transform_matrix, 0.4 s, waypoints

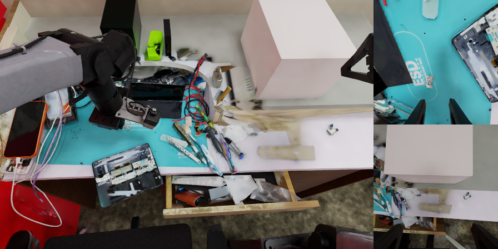R 277 -352 309, 48 1 -88, 0 -100 -1, 92. L 340 116 65, 4 -4 -100, -94 32 -5, 33. Camera 62 -5 553, 47 -9 -88, -10 -99 5
right matrix: 0.876 -0.001 0.482 0.277 -0.004 -1.000 0.005 -0.352 0.482 -0.007 -0.876 0.309; gripper: 0.092
left matrix: -0.325 -0.945 0.042 0.340 -0.945 0.323 -0.041 0.116 0.026 -0.053 -0.998 0.065; gripper: 0.033

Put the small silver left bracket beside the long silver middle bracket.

right matrix: 0.876 -0.002 0.483 0.276 -0.005 -1.000 0.005 -0.352 0.483 -0.007 -0.876 0.310
left matrix: -0.403 -0.915 -0.017 0.352 -0.915 0.403 0.013 0.121 -0.005 0.020 -1.000 0.044; gripper: 0.034
